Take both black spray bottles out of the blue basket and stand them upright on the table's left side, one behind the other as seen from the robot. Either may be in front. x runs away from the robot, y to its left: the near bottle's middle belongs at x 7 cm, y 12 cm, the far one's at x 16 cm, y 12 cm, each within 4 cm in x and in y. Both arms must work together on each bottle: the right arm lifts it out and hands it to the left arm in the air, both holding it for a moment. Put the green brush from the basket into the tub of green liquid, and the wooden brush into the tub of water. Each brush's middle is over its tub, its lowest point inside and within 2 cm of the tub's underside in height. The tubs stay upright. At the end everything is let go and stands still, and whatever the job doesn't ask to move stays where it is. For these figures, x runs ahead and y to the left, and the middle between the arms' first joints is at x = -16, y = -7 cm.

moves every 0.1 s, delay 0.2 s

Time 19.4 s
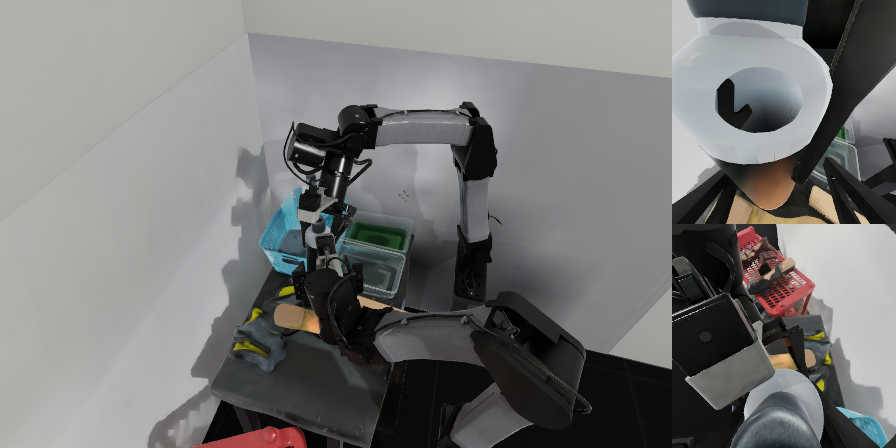C544 R493641383476572435407502537047 L496654388487521597599496514087

R501498501 L490483506504498505460
R497498501 L495482507504501505460
R497498501 L495483507504501505460
R497498501 L496483507504501505460
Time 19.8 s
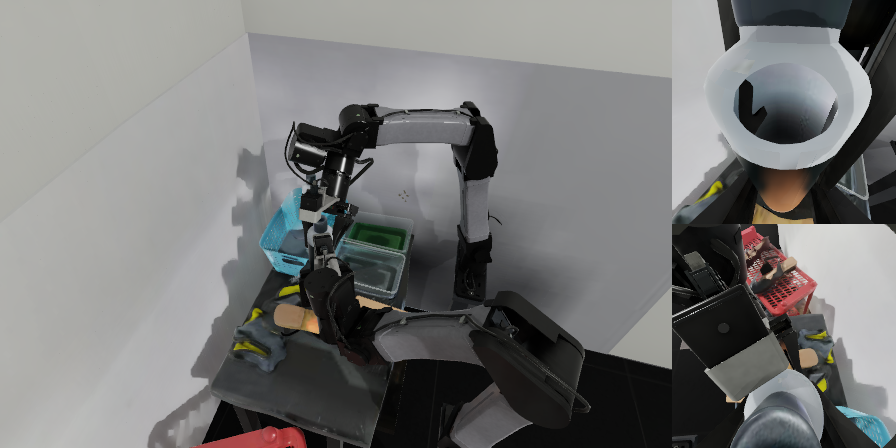C544 R494641383477572434407503537047 L494654388484521597599497517047

R497498501 L496483507504501504460
R497498501 L496483507504501505490
R497498501 L496483507504501504490
R497498501 L495483507504501504490
R497498501 L495483507504501505490
R497498500 L496483507504501504490
R497498500 L496483507504501504490
R497498500 L496483507504501504490
R497498500 L496483507504501504490
R497498500 L496483507504501504490
R497499501 L496484507504501504490
R498501500 L497486506504501503490
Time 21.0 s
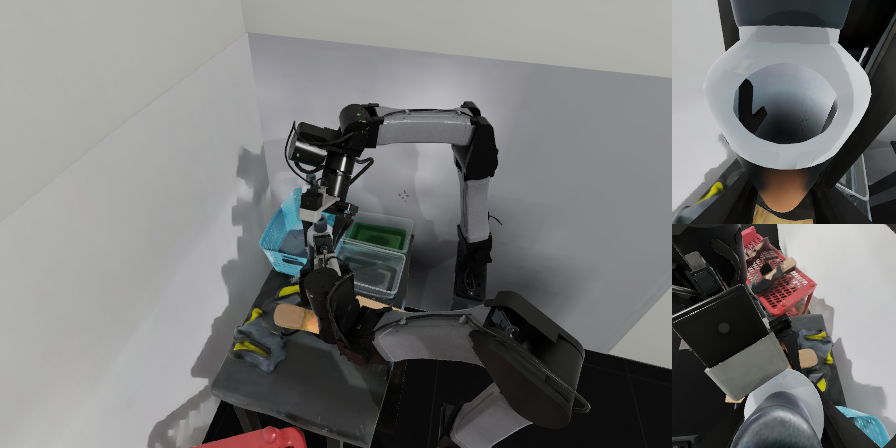C544 R494641383476572434407502537047 L494653388484520597599497517047

R500504499 L499489504503501503490
R500505498 L500490504503501502490
R501505498 L500490503503501502490
R501505498 L500490503503501502490
